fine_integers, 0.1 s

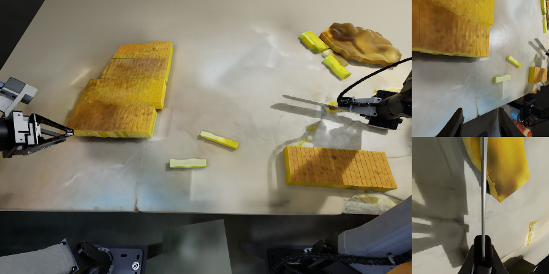R 401 -516 32, 37 -26 -89, 86 -27 43, 16. L 260 311 177, 38 -56 -74, 1 -79 61, 42. Camera 64 -7 557, 45 1 -89, 0 -100 -1
40074,-51616,3228,21917,15595,2101,1598,26020,31084,17677,24475,1723,4760,4172

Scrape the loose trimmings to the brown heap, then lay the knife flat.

43263,-54208,2514,21967,14648,1905,0,26007,31080,17670,24471,1703,4753,4202
